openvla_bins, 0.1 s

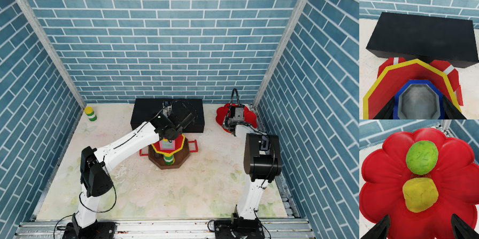R 312 26 1022, 26 -5 96, 92 30 -23, 79. L -51 27 822, -11 -9 99, 99 -11 10, 55. Camera 890, 1 -64 -77

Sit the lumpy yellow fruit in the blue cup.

128 128 128 128 128 128 223 128 128 128 127 128 128 121
